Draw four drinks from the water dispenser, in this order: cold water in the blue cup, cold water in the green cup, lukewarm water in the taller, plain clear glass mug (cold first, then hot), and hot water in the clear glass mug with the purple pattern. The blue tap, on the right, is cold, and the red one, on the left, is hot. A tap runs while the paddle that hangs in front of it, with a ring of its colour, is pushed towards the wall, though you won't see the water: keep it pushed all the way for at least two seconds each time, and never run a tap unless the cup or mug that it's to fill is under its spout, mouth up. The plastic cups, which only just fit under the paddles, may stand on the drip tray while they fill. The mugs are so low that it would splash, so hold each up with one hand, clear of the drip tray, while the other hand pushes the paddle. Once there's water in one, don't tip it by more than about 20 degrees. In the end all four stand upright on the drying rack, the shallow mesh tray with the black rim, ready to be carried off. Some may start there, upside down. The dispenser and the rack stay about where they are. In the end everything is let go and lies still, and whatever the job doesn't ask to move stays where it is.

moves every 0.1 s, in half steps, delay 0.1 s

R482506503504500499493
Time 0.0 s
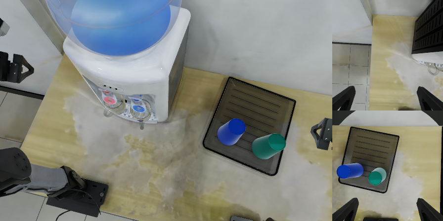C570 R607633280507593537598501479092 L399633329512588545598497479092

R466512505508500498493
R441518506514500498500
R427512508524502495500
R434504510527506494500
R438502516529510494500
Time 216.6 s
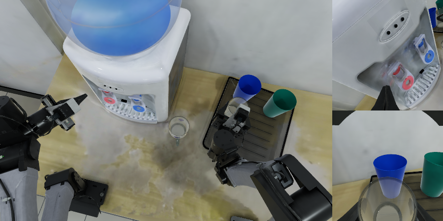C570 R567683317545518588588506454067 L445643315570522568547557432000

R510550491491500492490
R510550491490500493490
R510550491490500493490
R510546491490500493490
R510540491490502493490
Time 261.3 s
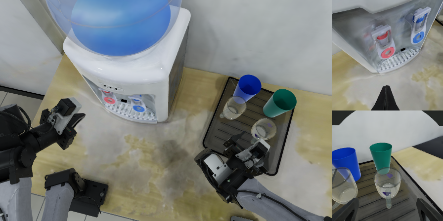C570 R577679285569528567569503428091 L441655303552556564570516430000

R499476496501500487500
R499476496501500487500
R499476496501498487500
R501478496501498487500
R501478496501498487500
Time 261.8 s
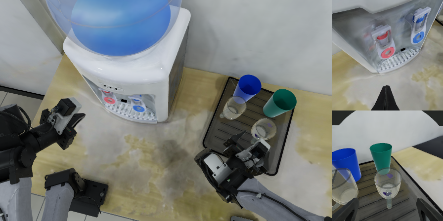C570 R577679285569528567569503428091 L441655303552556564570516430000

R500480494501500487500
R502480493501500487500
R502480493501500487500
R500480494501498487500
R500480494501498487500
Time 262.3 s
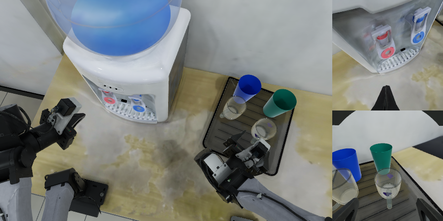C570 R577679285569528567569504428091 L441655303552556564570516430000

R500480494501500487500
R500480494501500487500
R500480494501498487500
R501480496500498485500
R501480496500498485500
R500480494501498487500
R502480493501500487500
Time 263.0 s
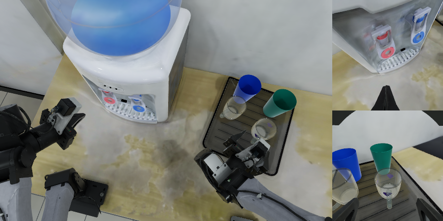C570 R577679285569528567569503428091 L441655303552556564570516430000

R502480493501500487500
R502480493501500487500 L500500500500500500540
R502480493501500487500 L500500500500500500540
R502480493501500487500 L500500500500500500540
R502480493501500487500 L500500500500500500540
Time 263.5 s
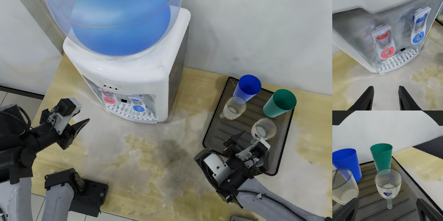C570 R577679285569528567569504428091 L441655303552556564570516430042

R502480493500500485500 L500500500500500500540
R502480493500498485500 L500500500500500500527
R502480493500498485500 L500502500500500500511
R502480493500500485500
R502480493501500487500
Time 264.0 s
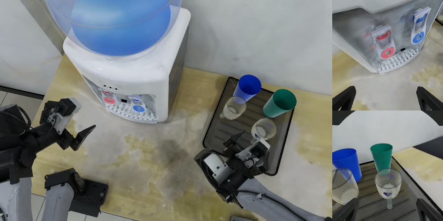C570 R577679285569527567569503428091 L441655303552556564570516430091

R502480493501500487500
R502480493501500487500
R502480493501500487500
R502480493501500487500
R502480493500500485500
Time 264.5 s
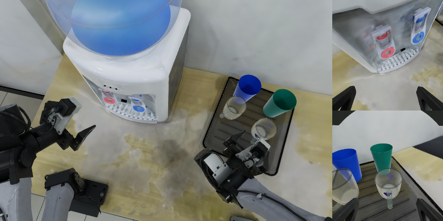C570 R577679285569527567569504428091 L441655303552556565570516430091

R502480493500500485500
R500482494499498488500
R501484496499498490500
R501486496499498490500
R501486496499500490500
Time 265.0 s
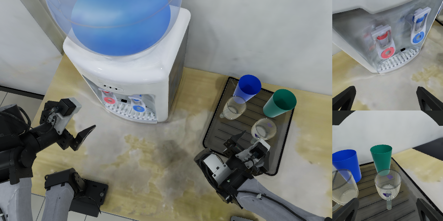C570 R577678285569526567569503428091 L441655303552556565570516430091

R501486496500500492500
R501486496500500492500
R501486496499500490500
R501486496499500490500
R501486496499500490500
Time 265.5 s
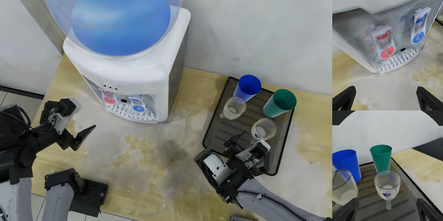C570 R577678285569526567569503428091 L441655303552556565570516430091

R499486498499498490500
R499486498499498490500
R499486498499498490500
R501486496500500492500
R501488496500500492500
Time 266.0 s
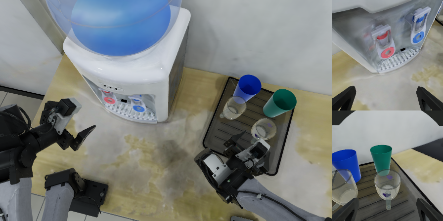C570 R577678285569526567569502428091 L441655303552556564570516430091

R501486496500500492500
R501486496500500492500
R499486496500498492500
R499486496500498492500
R499486498500498492500
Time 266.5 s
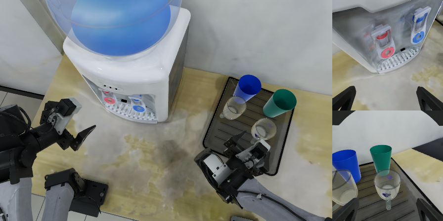C570 R577678285569526567569503428091 L441655303552556564570516430091

R499486498500500492500
R501486496500500492500
R499486498500500492500
R499486498500500492500
R499486498500498492500
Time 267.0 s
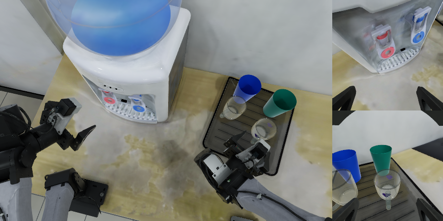C570 R577678285569526567569503428091 L441655303552556564570516430091

R499486498500498492500
R499486498500500492500
R501488496500500492500
R501486496500500492500
R501486496500500492500
R501486496499500490500
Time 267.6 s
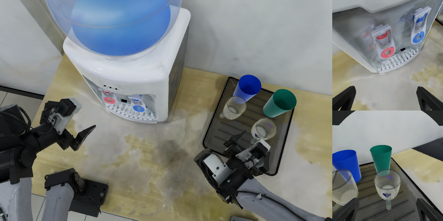C570 R577678285569526567569503428091 L441655303552556564570516430091

R499486498499498490500
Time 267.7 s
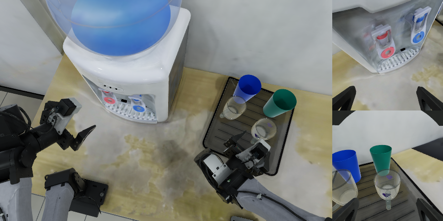C570 R577678285569526567569503428091 L441655303552556564570516430091

done
